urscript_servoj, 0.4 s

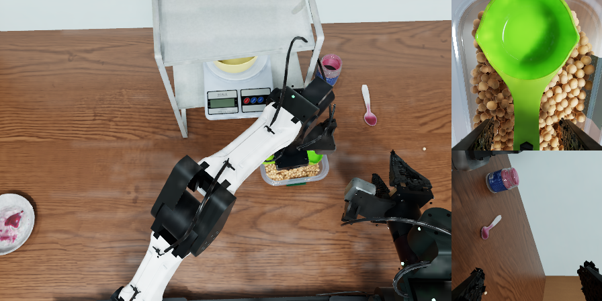R joints 1 23 16 -11 -3 -77, 259 -241 211, 95 4 -30, 30 -23 92, 59. L joints -44 132 113 -67 4 40, 333 -78 82, 1 -10 -100, -99 -12 0, 42. Camera 33 40 911, 36 3 -93, -1 -100 -3
servoj([0.0195, 0.3945, 0.2817, -0.1890, -0.0568, -1.3396]) # right
rq_move(87) # right
servoj([-0.7682, 2.2997, 1.9681, -1.1675, 0.0667, 0.7031]) # left
rq_move(134) # left

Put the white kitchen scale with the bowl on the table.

servoj([0.0197, 0.4020, 0.2819, -0.1816, -0.0566, -1.3395]) # right
rq_move(85) # right
servoj([-0.7650, 2.2873, 2.0213, -1.2356, 0.0670, 0.7057]) # left
rq_move(131) # left
